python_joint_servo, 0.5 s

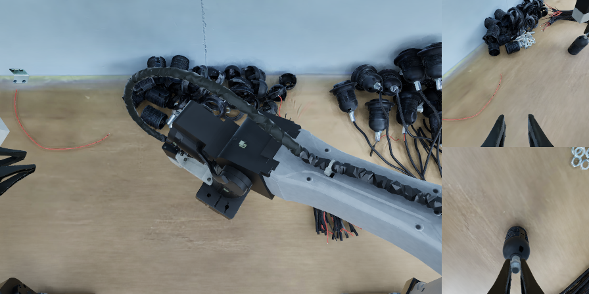R joints 55 103 79 -57 -3 -3, 201 -7 87, 5 16 -99, 86 -52 -4, 12. L joints 31 63 50 -67 49 77, 224 298 169, 49 -59 -64, -77 -64 1, 26. Camera 54 -5 687, 35 0 -93, 0 -100 0
right.servo_j([0.962, 1.798, 1.377, -0.994, -0.048, -0.055])
right.gripper.move(0.012)
left.servo_j([0.545, 1.106, 0.868, -1.163, 0.857, 1.337])
left.gripper.move(0.026)

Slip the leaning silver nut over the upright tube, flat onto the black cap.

right.servo_j([0.962, 1.798, 1.369, -0.990, -0.048, -0.055])
right.gripper.move(0.028)
